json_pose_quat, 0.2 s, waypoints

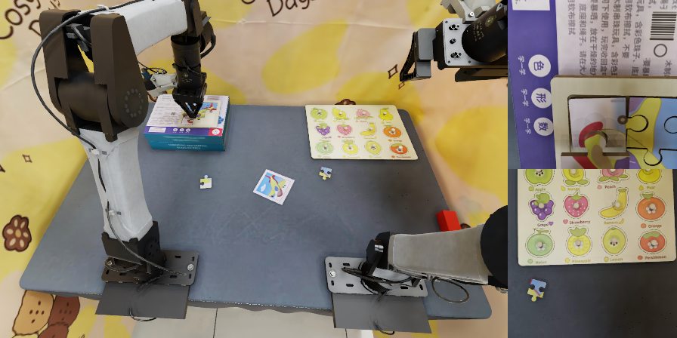R 270 -280 311, 47 1 -88, 2 -100 0, 92. L 380 194 114, -6 13 -99, 100 1 -6, 28. Camera -88 3 558, 54 4 -84, 5 -100 -1
{"right": {"position": [0.270, -0.280, 0.311], "rotation": [0.002, -0.970, -0.010, -0.241], "gripper": 0.092}, "left": {"position": [0.380, 0.194, 0.114], "rotation": [0.065, -0.705, -0.706, -0.025], "gripper": 0.028}}

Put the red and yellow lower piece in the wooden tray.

{"right": {"position": [0.270, -0.279, 0.311]}, "left": {"position": [0.385, 0.192, 0.118], "rotation": [0.055, -0.704, -0.707, -0.042], "gripper": 0.017}}
